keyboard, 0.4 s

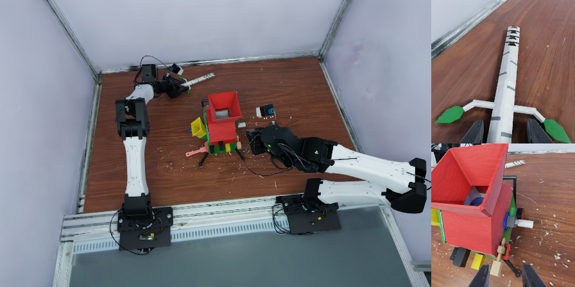R 109 706 407, -42 54 73, 91 21 36, 28. L -177 924 796, 73 48 48, 55 0 -84, 38. Camera 936, -2 89 46, 100 2 0

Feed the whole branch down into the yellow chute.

-
